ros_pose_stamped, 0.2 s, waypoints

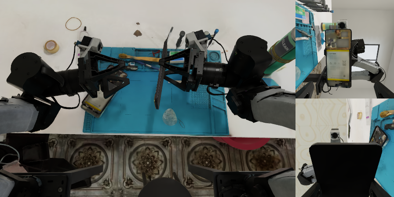R 299 -61 160, 18 98 -12, -3 -12 -99, 68. L 279 43 177, 16 -99 -1, 2 0 100, 93. Camera 93 -18 587, 29 0 -96, -1 -100 0
right_pose: {position: {x: 0.2987, y: -0.0611, z: 0.1605}, orientation: {x: -0.745, y: 0.069, z: -0.056, w: 0.661}}
right_gripper: {position: 0.0680}
left_pose: {position: {x: 0.2789, y: 0.0434, z: 0.1766}, orientation: {x: 0.706, y: 0.061, z: 0.050, w: 0.703}}
left_gripper: {position: 0.0934}

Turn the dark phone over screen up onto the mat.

right_pose: {position: {x: 0.2990, y: -0.0581, z: 0.1495}, orientation: {x: -0.800, y: 0.076, z: -0.048, w: 0.593}}
right_gripper: {position: 0.0562}
left_pose: {position: {x: 0.2779, y: 0.0866, z: 0.1796}, orientation: {x: 0.702, y: 0.109, z: 0.094, w: 0.697}}
left_gripper: {position: 0.0942}
